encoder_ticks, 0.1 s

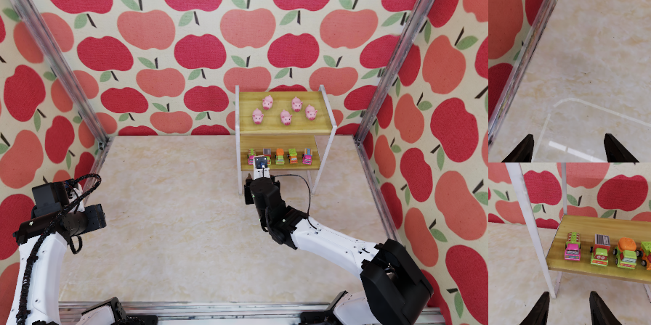R joints 41 82 49 12 31 12, 377 -88 218, 94 14 -33, 14 -99 0, 41. L joints 23 61 53 -48 3 2, 260 406 177, 53 17 -83, 33 -95 1, 69. Camera -110 -40 890, 63 -1 -78, -2 -100 0
2517,2984,2604,2181,2397,2186,41,2311,2742,2651,1499,2078,2073,69

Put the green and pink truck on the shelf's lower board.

2522,2967,2582,2159,2412,2197,41,2311,2742,2651,1499,2078,2073,69
